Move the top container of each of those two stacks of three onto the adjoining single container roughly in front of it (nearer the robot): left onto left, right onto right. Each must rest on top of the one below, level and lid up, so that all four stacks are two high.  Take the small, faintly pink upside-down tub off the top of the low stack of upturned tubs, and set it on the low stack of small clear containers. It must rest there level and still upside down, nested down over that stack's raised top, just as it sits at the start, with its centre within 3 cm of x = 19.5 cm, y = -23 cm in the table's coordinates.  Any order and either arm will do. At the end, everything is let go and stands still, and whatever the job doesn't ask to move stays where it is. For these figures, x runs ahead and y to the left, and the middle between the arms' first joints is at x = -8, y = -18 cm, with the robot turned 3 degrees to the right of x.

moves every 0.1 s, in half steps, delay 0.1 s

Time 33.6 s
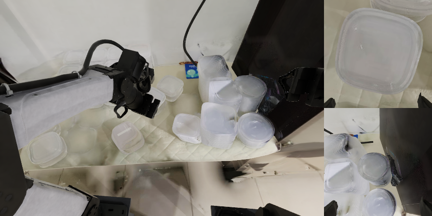C555 R575569310505557582600502493092 L478623331519591537589499455091

L466440476512514492500
L456462465516526487500
L468490464511526491500
L470502458509534489500
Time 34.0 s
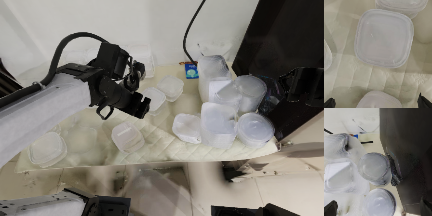C555 R575569310505557582600502493092 L471614326524588542587500451091

L468502454512538486500
L459496443516544485500
L463488442520550483500
L467492437518554482500
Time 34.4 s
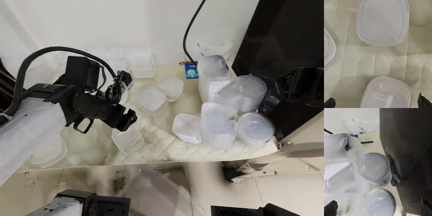C555 R575569310505557582600502493092 L463614319534583544579500439091

L473494442518554482500
L491494461517546483500
L502504473517540486500
L504516477513534485500
